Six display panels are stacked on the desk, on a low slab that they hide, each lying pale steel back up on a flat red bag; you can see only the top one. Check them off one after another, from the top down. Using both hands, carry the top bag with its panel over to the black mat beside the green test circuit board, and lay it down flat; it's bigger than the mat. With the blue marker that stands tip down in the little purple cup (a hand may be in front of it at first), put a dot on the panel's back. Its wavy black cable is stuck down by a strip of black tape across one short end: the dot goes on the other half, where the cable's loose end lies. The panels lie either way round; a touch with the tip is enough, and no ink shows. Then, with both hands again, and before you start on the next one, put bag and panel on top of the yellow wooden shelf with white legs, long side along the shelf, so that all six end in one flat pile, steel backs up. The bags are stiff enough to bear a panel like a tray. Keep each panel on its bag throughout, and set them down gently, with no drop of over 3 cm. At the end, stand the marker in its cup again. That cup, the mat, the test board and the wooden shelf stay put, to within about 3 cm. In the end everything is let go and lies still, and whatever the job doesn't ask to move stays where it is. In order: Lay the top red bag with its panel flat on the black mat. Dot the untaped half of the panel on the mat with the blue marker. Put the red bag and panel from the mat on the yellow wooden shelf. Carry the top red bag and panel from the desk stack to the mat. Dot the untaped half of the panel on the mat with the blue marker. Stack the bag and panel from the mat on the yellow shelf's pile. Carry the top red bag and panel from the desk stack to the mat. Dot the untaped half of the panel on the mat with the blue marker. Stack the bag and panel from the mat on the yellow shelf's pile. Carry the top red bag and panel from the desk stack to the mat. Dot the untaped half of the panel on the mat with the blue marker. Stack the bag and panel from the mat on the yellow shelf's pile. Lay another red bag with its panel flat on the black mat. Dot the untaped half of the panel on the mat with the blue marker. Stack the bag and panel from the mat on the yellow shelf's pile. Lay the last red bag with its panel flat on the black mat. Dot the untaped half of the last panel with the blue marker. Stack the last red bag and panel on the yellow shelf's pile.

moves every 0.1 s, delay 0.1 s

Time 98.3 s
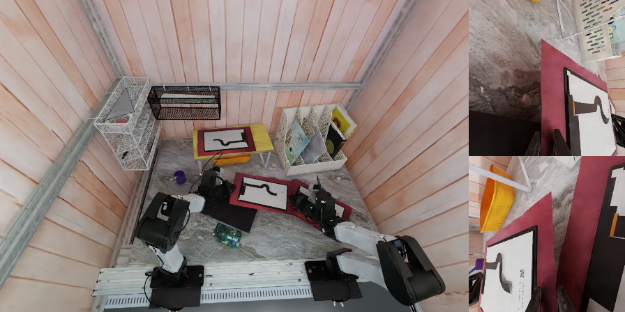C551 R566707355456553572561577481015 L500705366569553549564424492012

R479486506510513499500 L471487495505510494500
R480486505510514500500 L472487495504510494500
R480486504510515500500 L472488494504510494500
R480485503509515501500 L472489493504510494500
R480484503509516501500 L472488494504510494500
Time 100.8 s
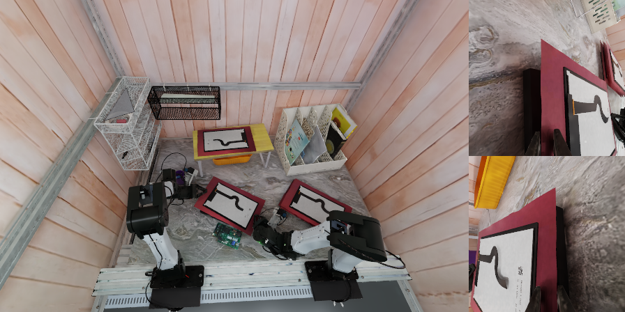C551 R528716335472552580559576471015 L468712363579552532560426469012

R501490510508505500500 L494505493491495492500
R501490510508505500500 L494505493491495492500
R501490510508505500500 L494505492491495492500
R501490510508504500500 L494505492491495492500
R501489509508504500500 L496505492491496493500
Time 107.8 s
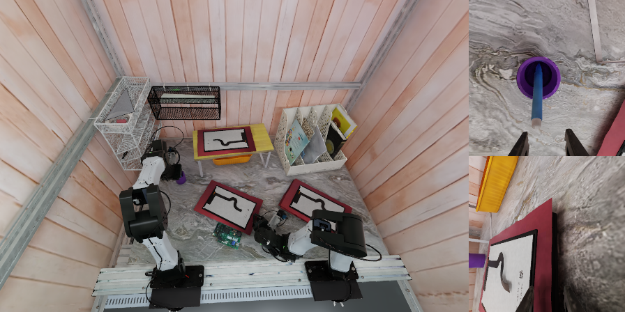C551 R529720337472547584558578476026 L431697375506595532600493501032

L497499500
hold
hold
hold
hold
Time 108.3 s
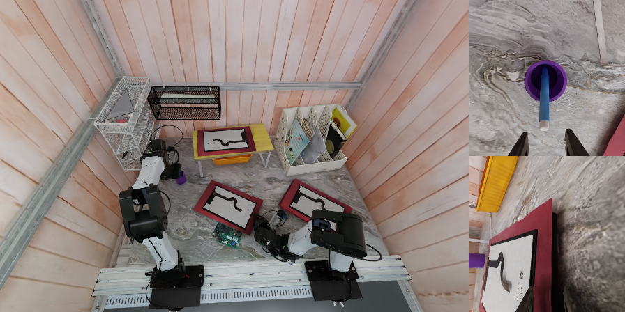C551 R529720337472547584558578476026 L430697375505595532600494502032

hold
R499500500 L501506501
R498499500500502501500 L500514503
R496499500 L500521505
R495499500 L500529506
R494499500 L501531506497500499500
R494499500500502499500 L501530506
R495499500 L501521504
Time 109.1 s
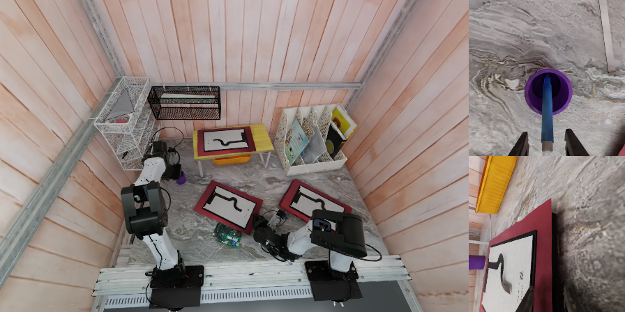C551 R528720337473547584557578475026 L429703379504594533600495502032

R495499499 L502515501
R496499499 L503511499
R496499499 L503510497
R497499499 L503511496498500499494
R497499499 L503511496497500499494
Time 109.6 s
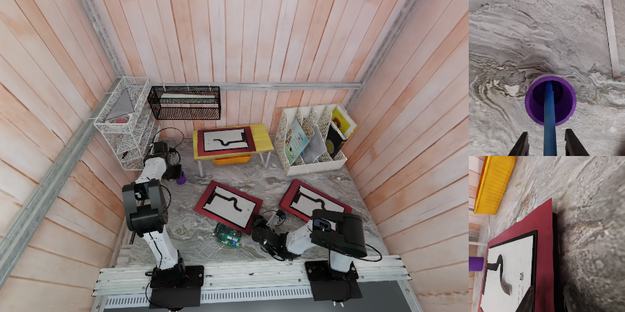C551 R528720337474548584558577474026 L429704379504594534600495502029

R497499500 L503510496497500499488
R498499501 L503506498498500499488
L502503499499500500488
L502501499500500500490
L501501499500500500492
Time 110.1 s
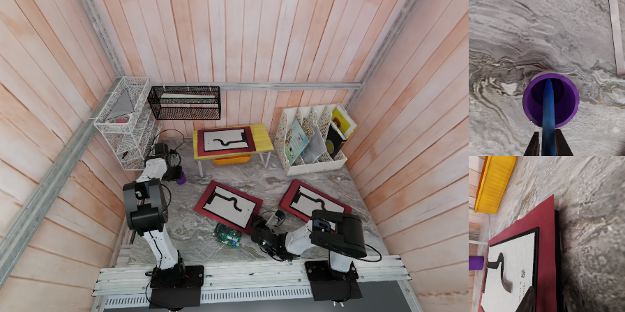C551 R527720337475548584558577474026 L429706379505595532600494502011

L500501499500499500494
L500501499500500500495
L500501499500500500495
L500490497500500500504
L500478495
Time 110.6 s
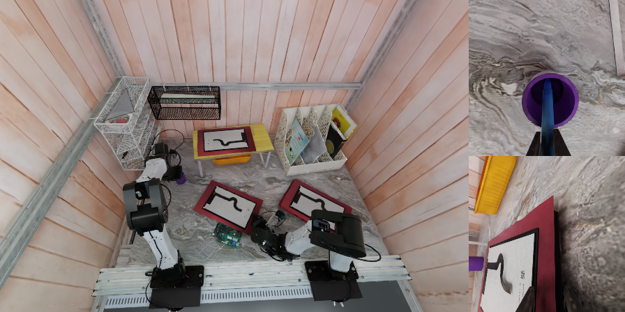C551 R527720337475547584558577474026 L429706379505594532600494503011

L500464492
L500450489
L500452494503501501500
L500447493504498501500
L499447489503495501500
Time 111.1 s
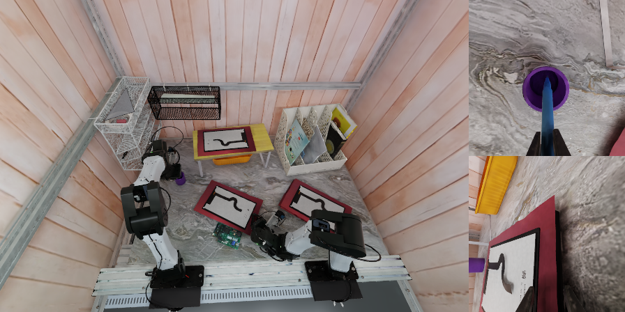C551 R527720337474547585557578474026 L430698376505595530600494503011

L511457482500495501500
L523466477500495502500
L533477473498496502500
L526486479498497501500
L523490479498496501500
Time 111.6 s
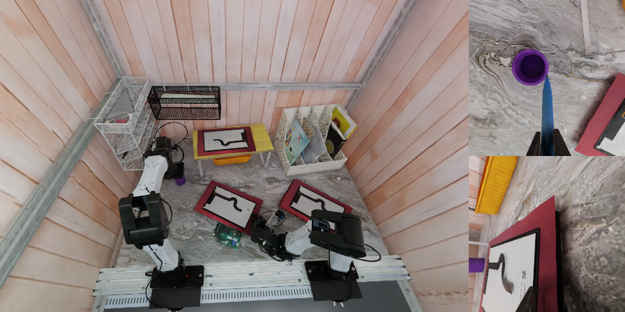C551 R527720337474547585557578474026 L440689369504596528600494505011

L524491479498496501500
L531490475498496501500
L527487481
L526488481500496501500
L526490479499496501500
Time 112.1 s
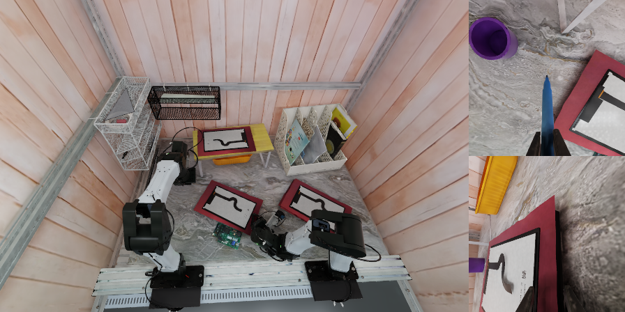C551 R527720337474547585557578474026 L451690362504597523600494508011

L531491476498496501500
L526490480499497501500
L525490479499496501500
L526490478499495501500
L530491475498496501500
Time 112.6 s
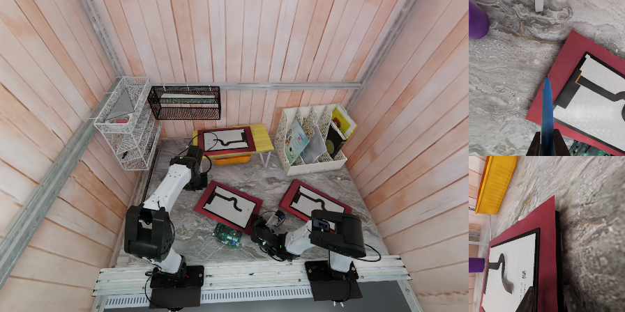C551 R527720337474547585557578474026 L464691355503598519600495509011

L524490479499496500500
L523491479499496500500
L524492477498495501500
L530492475498496501500
L523492480498497501500
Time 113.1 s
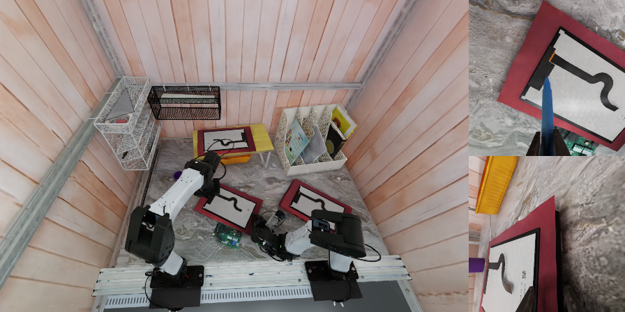C551 R527720337474547585557578474026 L479691346503599515600495508011

L521492481498496501500
L523492480498496501500
L530492477497496501500
L524492483498497501500
L524493485498497501500
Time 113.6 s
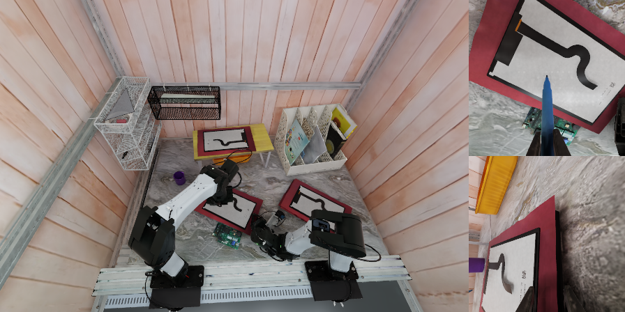C551 R527720337474547585557578474026 L491691337503599511600496508011

L526493483497498502500
L533493479496499502500
L526493484497499502500
L518499486498500502500
L513504487498500502500
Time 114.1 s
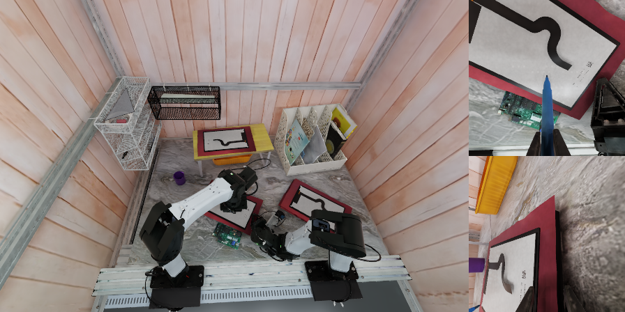C551 R527720337474547585557578474026 L503692331502600507600497507011

L513507487498502503500
L511511490498502502500
L506512495
L502511498
L502507499
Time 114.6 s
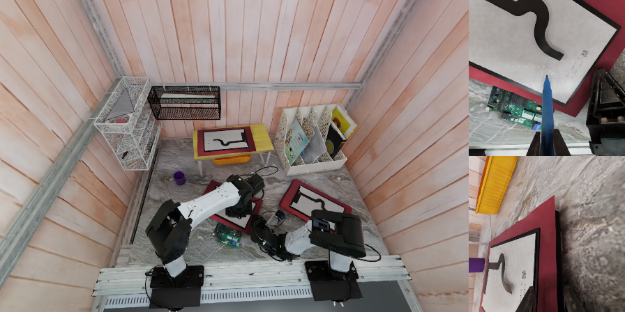C551 R527720337474547585557578474026 L506697327500600505600499504011

L503506500
L503506499
L503507499
L503508498
L503508498
